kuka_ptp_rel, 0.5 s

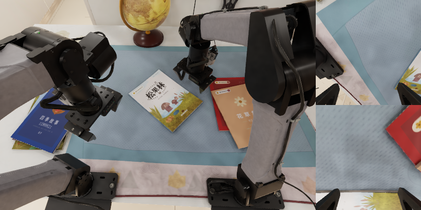R joints 20 117 87 -58 3 61, 363 -102 30, 3 -3 -100, -66 -75 1, 91. L joints -25 64 56 -81 1 -89, 146 166 128, 0 0 -100, 90 -43 1, 91. Camera -45 -5 545, 51 5 -86, 5 -100 -2

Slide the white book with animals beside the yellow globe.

R: PTP_REL {A1 -0.07, A2 3.29, A3 1.41, A4 0.64, A5 -1.39, A6 0.53}
R: GRIP(92.0)
L: GRIP(92.0)
